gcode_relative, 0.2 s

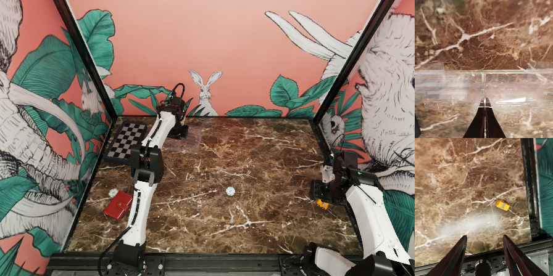R 209 -359 141, 26 -7 -96, -25 -97 1, 60. L 545 193 65, 25 -4 -97, -18 -98 0, 2. Camera -124 67 878, 64 -1 -77, 0 -100 2

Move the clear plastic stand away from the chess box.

T1 G91 G1 X0.0 Y0.0 Z0.0 A0.0 B0.0 C0.0 S60.0
T2 G91 G1 X-12.7 Y-4.4 Z5.8 A-0.1 B-0.4 C-3.6 S0.0
